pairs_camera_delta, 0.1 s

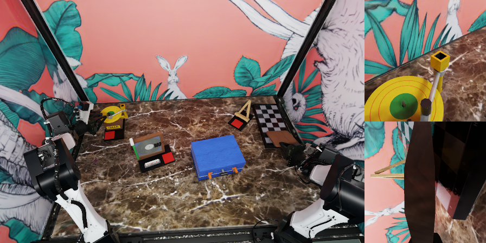R 451 107 865, -27 -41 87, 6 89 45, 8. L -374 -24 895, 55 -46 70, 82 44 -36, 28. Camera 827, -1 -63 -78

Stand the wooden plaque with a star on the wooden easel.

R: position x=-14 y=-11 z=-32 rotation rx=-9.7 ry=-4.3 rz=+6.7 grip=-8 | L: position x=+0 y=+0 z=+0 rotation rx=+0.0 ry=+0.1 rz=+0.0 grip=+1
